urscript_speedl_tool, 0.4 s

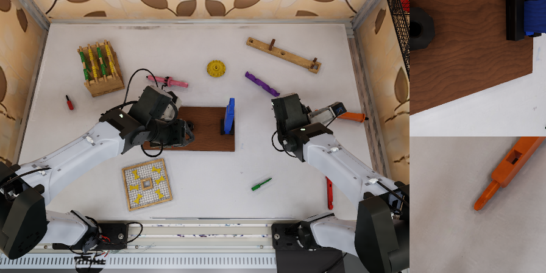R 303 753 316, 54 65 53, 48 27 -83, 31. L -56 749 254, 56 82 12, 83 -55 -9, 42. Camera 856, 0 94 33, 100 0 0

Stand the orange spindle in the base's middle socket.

speedl(in_tool([0.116, -0.023, 0.054, -0.51, -0.30, 0.40]), a=5) # right
rq_move(180) # right
speedl(in_tool([0.000, 0.000, 0.000, 0.00, 0.00, 0.00]), a=5) # left
rq_move(150) # left
